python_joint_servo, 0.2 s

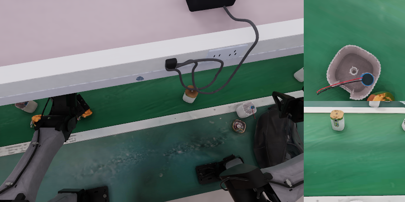R joints -75 66 79 -78 -53 -62, 188 -450 308, 84 -3 -54, -3 -100 2, 92. L joints -12 82 52 -28 -22 -33, 350 279 100, 53 29 -80, 47 -88 -1, 92. Camera 55 -4 804, 35 -7 -93, -19 -98 0
right.servo_j([-1.313, 1.146, 1.372, -1.359, -0.927, -1.082])
right.gripper.move(0.092)
left.servo_j([-0.202, 1.439, 0.900, -0.497, -0.386, -0.583])
left.gripper.move(0.092)

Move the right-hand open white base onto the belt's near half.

left.servo_j([-0.149, 1.551, 0.881, -0.351, -0.356, -0.534])
